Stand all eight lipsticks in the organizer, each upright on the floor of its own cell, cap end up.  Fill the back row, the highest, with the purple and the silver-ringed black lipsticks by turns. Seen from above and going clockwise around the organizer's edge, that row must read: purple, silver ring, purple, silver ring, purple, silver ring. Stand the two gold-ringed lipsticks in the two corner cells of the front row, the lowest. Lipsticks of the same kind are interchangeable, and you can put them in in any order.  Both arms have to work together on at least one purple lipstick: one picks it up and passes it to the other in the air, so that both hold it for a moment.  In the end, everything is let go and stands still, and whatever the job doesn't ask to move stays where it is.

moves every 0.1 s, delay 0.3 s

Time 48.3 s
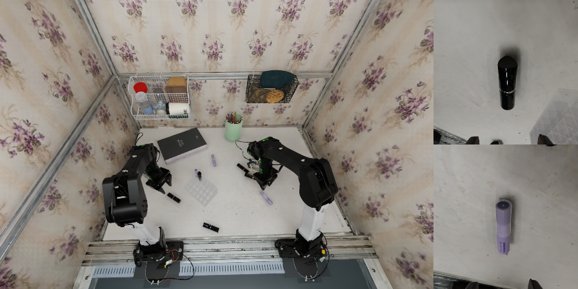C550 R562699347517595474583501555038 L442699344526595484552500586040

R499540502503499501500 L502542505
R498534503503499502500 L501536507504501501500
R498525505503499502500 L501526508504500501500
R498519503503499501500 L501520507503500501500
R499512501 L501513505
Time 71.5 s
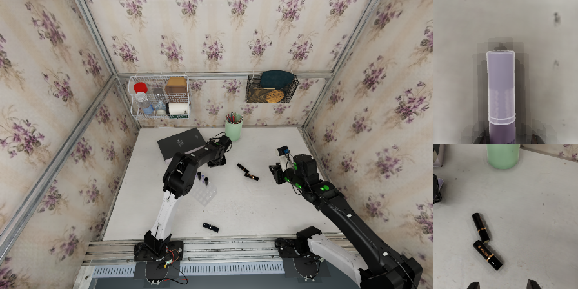C550 R565666358470557577593499537036 L499718394494594534598500519029

L499502499499500500490
L500502498499500500491
L500502498499500500495
L500502498499500500495
R492497501498499505500 L501497500500500499495
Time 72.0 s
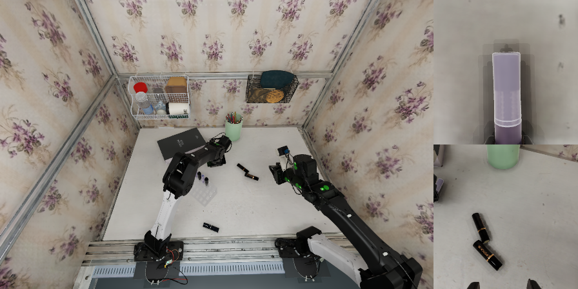C550 R565666358470557577593499537036 L499718395493594534598500520016

R484493501495498509500 L502492501502501498504
R465484501488497520500 L516474507509506492500
R447473501483496529500 L530456513517512485500
R436467497478496535500 L547432504526522479500
R434469493473497537500 L561408496534529474500
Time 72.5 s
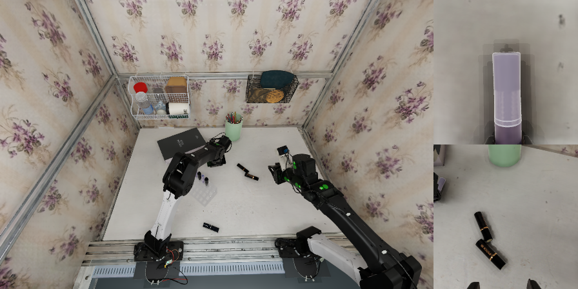C550 R562666358467560573593506537036 L499718395493593535598500519016

R446477490475498530500 L568391482541535471500
R458483489478499524500 L573384474545539470500
R475490491485500515500 L564390461546540471500
R486493494490500509500 L554396452547539473500
R493495497495500505500 L536413443541534476500
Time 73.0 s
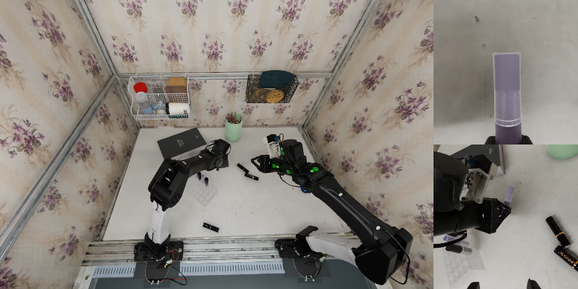C550 R542656358444559558582545534036 L510703387523582553597478491016

R495495498497499503500 L523425438536529479500
R495494499 L514440453527521484500
R495494499 L510452469520514488500
R496495500 L511459488514508490500
R498497499 L510466495511505492500
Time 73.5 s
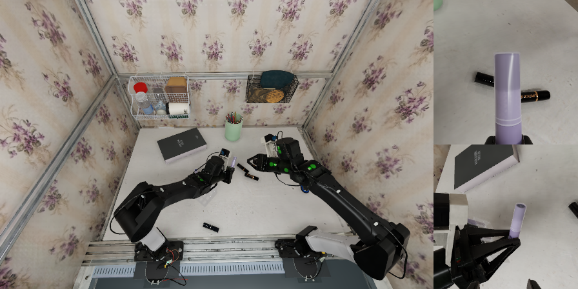C550 R538655357439560552578556528036 L521684363562551560577471444016

L508468498509503492500
L508469498509503493500
L507470498508503493500
L508469498508503493500
L507472498507503494500
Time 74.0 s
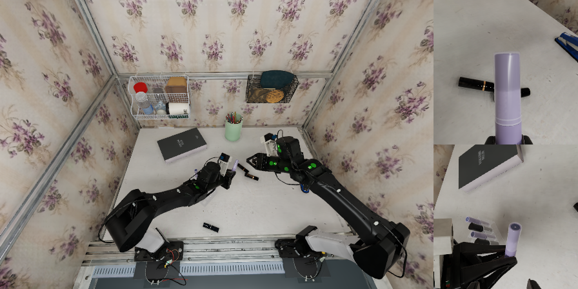C550 R537654357438559551577557528036 L522681359568543559572472437016

L506479499505502495500
L504488500503501497500
L502494501
L501497501
L501498501
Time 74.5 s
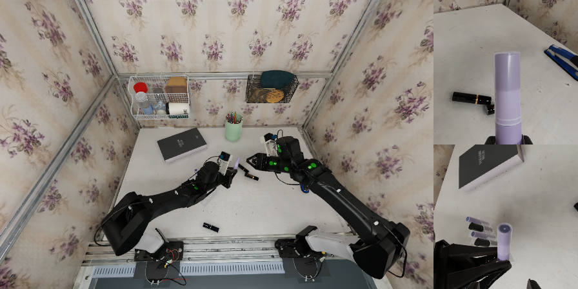C550 R537654357438559551577557528036 L523674358572536559569473433016

L501498501
L501498501
L501498501
hold
hold
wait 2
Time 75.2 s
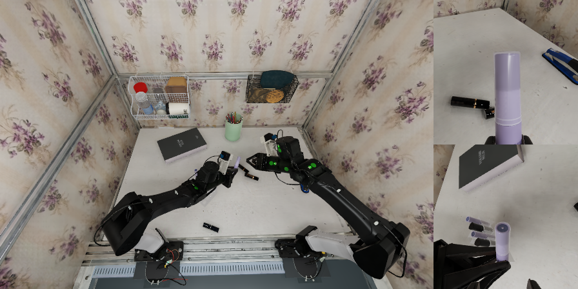C550 R537654357438559551577557528036 L524673358573535560568473432016

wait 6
R497503503
R493505506
R487510512
R483513517
R479516521502501502500
R477517524502502503500
R481516521502503503500
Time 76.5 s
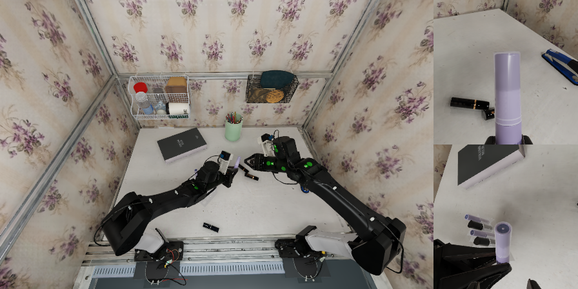C550 R534657357437561549577557529036 L524672358573534560568473432016

R486515518502504502500
R492511513501504502500
R495509510501504501500
R498509507500503501500
R500508505
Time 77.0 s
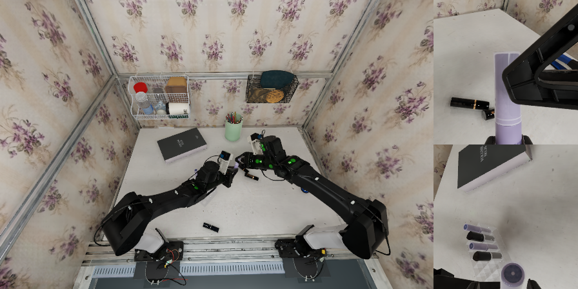C550 R526662364436560549576557530036 L524672358573534560568473432016

R502507504499503501494
R502508503499503500494
R502508502499503500489
R502508502499502500489
R501507501499501501489
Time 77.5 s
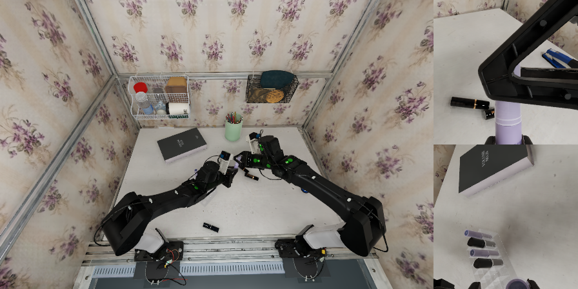C550 R525662365436558550576557531033 L524672358572534560569473433016

R499504500499500501489
R499502500499500501490
R498500499499499501492
R498500499500499501492
R498500499500499501495
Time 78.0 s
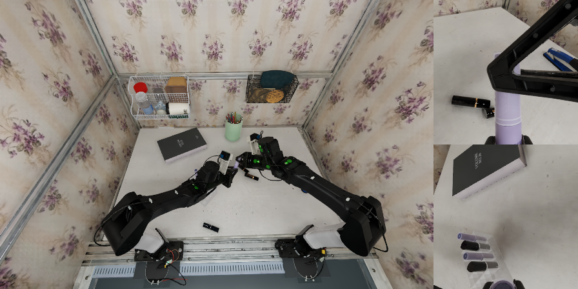C550 R526664366438559552577557528016 L523673358572535560569472433016

R498500499500499501504
hold
hold
L501499500501501500520
L501499500501501500520
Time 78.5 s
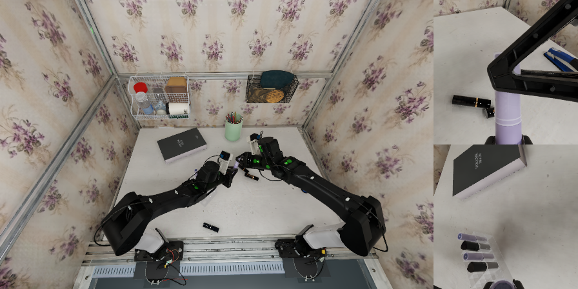C550 R526664366438559552577557528016 L523673358572535560569473433016

L500499500501501500513
R503500501
R503501501 L498502501
R504501501 L498502501
R503501501 L494498497500499500500
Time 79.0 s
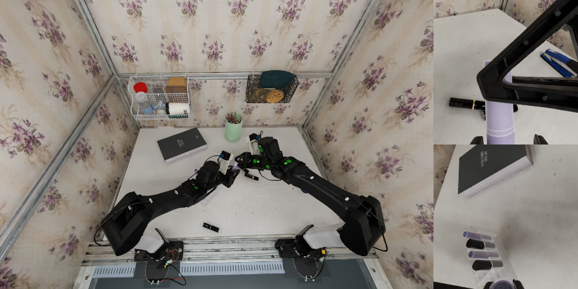C550 R524664366435558550575559529016 L524672358573534559568472432035

R503501501 L490494494501499499500
R503495500501501499500 L482491485503501500500
R503489500502501500500 L474491476505503502500
R494479502510501500500 L459509473506510515500
R485469504518500501500 L447528475506515528500
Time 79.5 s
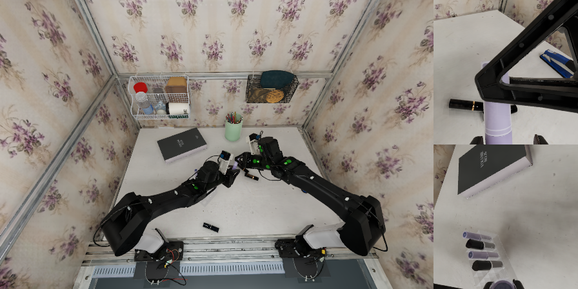C550 R525664366436558550576559529016 L523670357574532559567473431035

R461462503534501499500 L432545483503519538500
R443459504548503497500 L425556483499523543500
R436471493552508497500 L423555473494526538500
R441483488551514497500 L428543462490530530500
R460498484542518498500 L439522448490531516500
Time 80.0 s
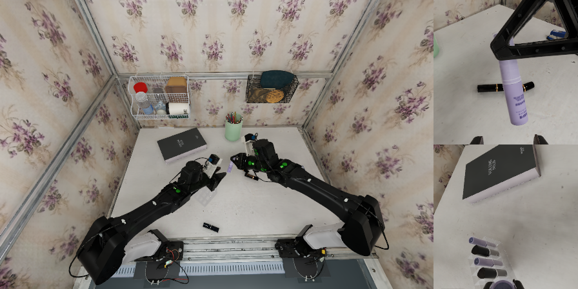C550 R516660364436551557576551540016 L505671353572541557564495423035

R474502481536520499500 L448507440490531505500
R493507494524518499500 L460492438492526494500
R503513505515515497500 L468480441494520486500
R509520513507511495500 L474475457498509484500
R509528513503508493500 L476474473500500485500
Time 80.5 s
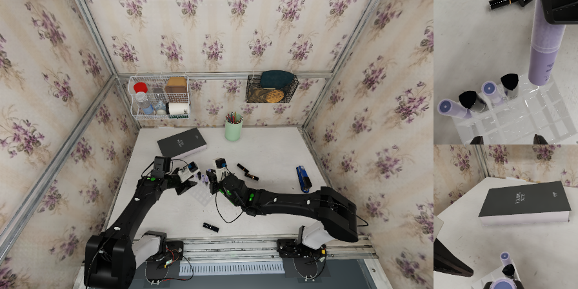C550 R491668350441524577580518557016 L474682347565566538545507411035

R507526509501505493500 L487481482499498488500
R506521507501504494500 L494487488497498490500
R505509506501503497500 L503492488496500492500
R504502506502503499500 L506494489495501493500
R503500506 L506494490495501493500
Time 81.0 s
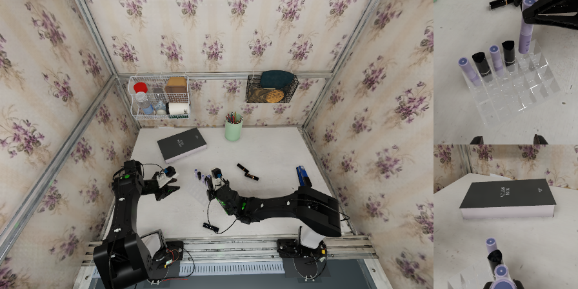C550 R492679351449523583586508551016 L459675340571559539544507410035

R503500506 L506495490495500494500
R503501505 L506495491495500494500
R503501505 L506495490495499494500
R503501505 L505496491496499495500
R503500504 L504497493497499496500
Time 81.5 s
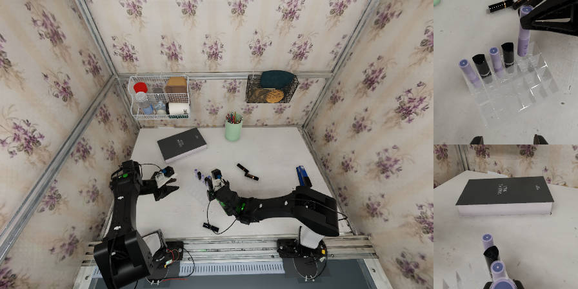C550 R492680351450523584586507550016 L459675340572557538543506410035

R502500503 L503498496498500497500
R501500502 L502500498
hold
hold
hold
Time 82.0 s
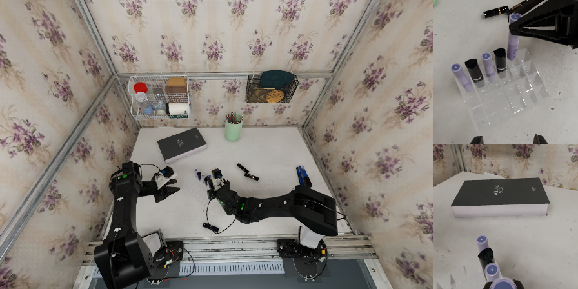C550 R493680352452523585587505548016 L460673338575555537543502410035

hold
hold
hold
hold
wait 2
R501501499
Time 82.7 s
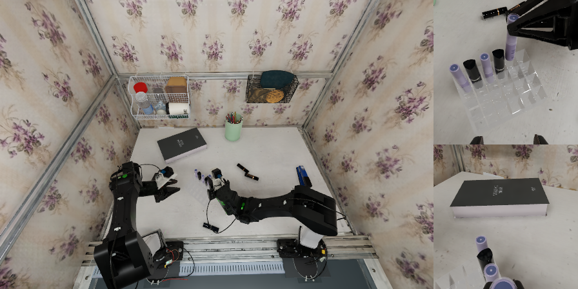C550 R493680352452523585587505548016 L460673338575555536543501410035

R501503499500500499500
R502505499
R502506499500500498500
R502504499
R501502499
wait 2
R500502499
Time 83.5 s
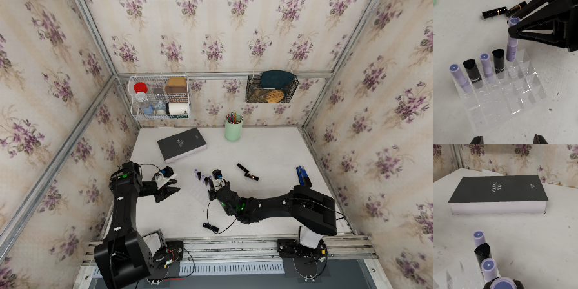C550 R494682352452524585588504548016 L460673338575555536543501410035

R500504499500500498500
R500507500
R500508500499500497500
R500508500
R500508500
R500509500499500497500
R500509500
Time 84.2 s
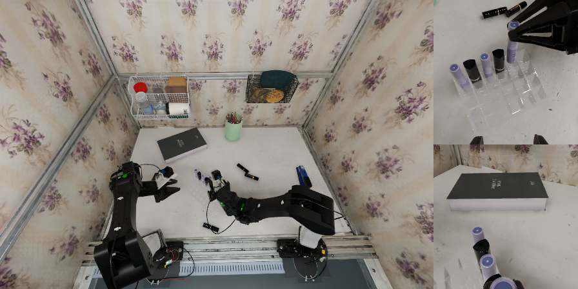C550 R494684352453525585588503548016 L460674338575555536543501410035

R501509500
R501509500499500497500
R501508500
R500507501500500497500
R500509502500500497500
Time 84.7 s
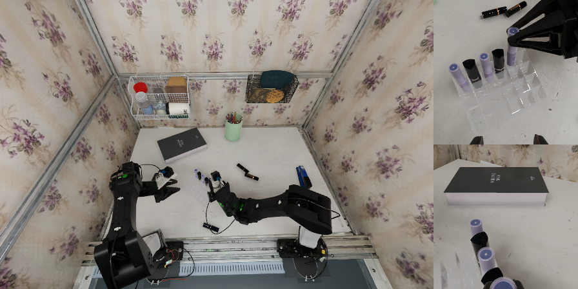C550 R494687352453527584588501548016 L460674338575555536543501410035

R500508502500500497500
R500507502499501498500
R499506502
R499507502
R499508502498501500500
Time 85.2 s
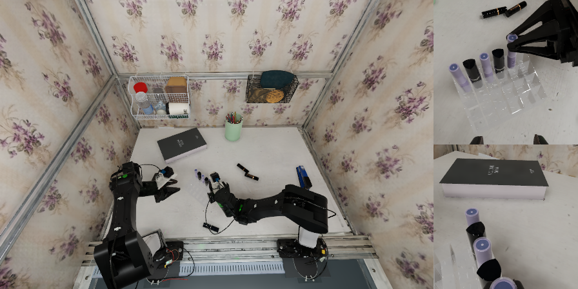C550 R494690352454529584588498548016 L460674338575555536543500410035

R499507502
R499505502498502501500
R499504502
R499501502
R499499502
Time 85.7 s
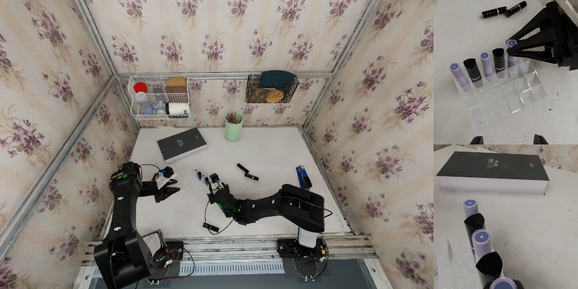C550 R494694353455531584588497548016 L460674338575555536543500410035

R499498502
R499498502
R498498502
R498498501
hold
